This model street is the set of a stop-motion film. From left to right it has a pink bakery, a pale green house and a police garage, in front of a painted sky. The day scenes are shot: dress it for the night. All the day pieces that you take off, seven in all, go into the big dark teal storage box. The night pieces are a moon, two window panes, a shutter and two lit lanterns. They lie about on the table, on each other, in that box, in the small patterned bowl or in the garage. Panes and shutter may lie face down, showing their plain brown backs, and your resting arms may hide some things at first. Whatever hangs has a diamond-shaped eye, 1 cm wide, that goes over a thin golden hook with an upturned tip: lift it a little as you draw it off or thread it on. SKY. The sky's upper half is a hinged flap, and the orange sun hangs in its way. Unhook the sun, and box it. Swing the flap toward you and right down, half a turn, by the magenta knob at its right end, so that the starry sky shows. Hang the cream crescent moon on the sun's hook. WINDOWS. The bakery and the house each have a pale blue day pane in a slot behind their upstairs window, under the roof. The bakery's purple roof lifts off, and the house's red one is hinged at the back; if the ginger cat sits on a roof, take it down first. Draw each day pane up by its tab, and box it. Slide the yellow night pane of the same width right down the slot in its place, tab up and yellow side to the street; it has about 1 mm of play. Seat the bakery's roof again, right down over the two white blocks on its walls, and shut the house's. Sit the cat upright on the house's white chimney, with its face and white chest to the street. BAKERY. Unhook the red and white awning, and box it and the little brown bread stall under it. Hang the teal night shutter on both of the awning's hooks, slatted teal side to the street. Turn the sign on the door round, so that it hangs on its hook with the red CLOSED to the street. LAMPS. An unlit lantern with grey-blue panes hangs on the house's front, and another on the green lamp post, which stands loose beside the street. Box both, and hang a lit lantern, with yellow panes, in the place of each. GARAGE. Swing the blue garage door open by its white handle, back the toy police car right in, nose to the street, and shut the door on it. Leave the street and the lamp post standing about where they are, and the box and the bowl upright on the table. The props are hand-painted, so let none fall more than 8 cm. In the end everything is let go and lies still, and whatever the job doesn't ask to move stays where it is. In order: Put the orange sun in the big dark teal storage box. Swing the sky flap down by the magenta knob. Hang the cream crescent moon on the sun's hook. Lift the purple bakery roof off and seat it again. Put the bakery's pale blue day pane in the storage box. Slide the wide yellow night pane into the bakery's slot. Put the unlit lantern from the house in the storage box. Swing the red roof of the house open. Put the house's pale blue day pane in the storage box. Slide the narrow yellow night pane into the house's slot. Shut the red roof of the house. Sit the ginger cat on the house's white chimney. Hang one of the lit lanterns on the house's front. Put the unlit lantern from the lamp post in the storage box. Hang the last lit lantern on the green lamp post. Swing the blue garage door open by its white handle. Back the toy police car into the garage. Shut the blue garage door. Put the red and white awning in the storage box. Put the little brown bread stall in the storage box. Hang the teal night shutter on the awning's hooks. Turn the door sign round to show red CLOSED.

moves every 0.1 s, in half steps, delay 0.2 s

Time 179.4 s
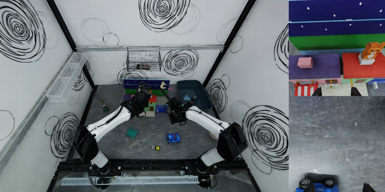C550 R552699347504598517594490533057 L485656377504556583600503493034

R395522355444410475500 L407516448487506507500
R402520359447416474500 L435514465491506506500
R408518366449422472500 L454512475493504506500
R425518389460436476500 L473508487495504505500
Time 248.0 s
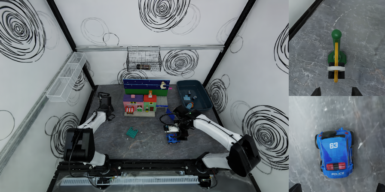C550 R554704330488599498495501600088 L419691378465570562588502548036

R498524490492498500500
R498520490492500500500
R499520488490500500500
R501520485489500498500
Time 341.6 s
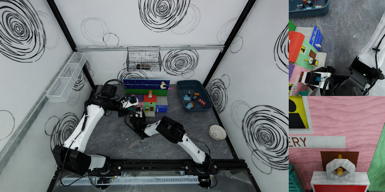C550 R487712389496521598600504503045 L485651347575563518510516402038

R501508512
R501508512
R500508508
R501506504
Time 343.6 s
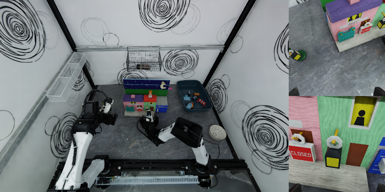C550 R516702370483533593598499518089 L439662349512568572597508477088

R659490419462476475500 L434498508514444489500
R659496419458482476500 L457498507511462494500
R658502417454486477500 L470498502507474496500
R652488425453492481500 L480488504510484498500
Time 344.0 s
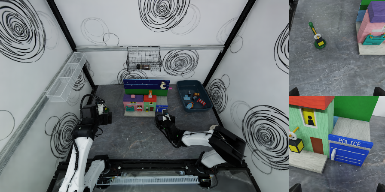C550 R539693362479543588597498525089 L431665349498567574600503500088

R646478428452498486500 L485482505510488500500
R641472435453506490500 L487480507511490502500
R634460440454512496500 L489480506511492502500
R622468451457516499500 L491480506511494504500
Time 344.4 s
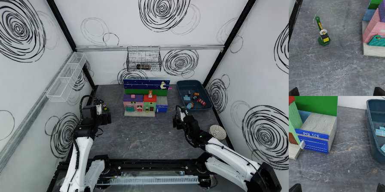C550 R568680357486554583599500516089 L429666349496568573600501505088

R608478458458518503500 L491480506511494504500
R577484467469512507500 L493482506511496502500
R555484478477510507500 L495486505506496501500
R529486484489504506500 L499494504
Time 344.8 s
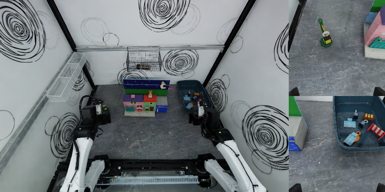C550 R590671354500565576600503498089 L428664349493565576600502507088

R514482491497502505500
R504486491
R498488492
R494492491
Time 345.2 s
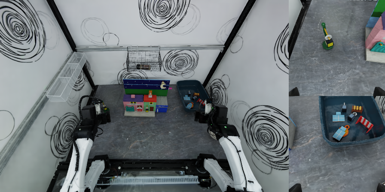C550 R593670354501567574600505495089 L428664349492564576600502509088

R494494491
R494494491
R494494491
R496494491
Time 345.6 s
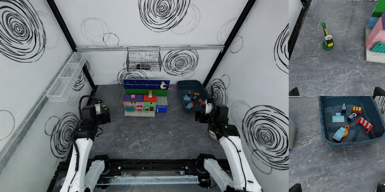C550 R593670354500568574600505495089 L428664349492564576600502509088

R496494493
R497496497
hold
hold
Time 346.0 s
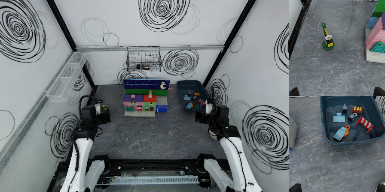C550 R593669353500567574600505496089 L428664349492564576600502509088

hold
hold
hold
hold
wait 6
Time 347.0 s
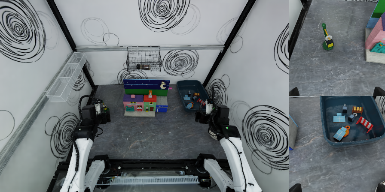C550 R593669353500567574600505495089 L428663349492564577600502509088

hold
hold
hold
hold
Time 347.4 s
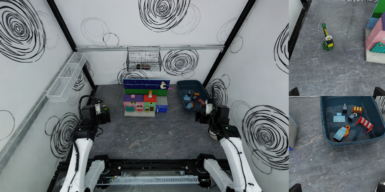C550 R593669353500567574600505495089 L428663349492564577600502509088

done
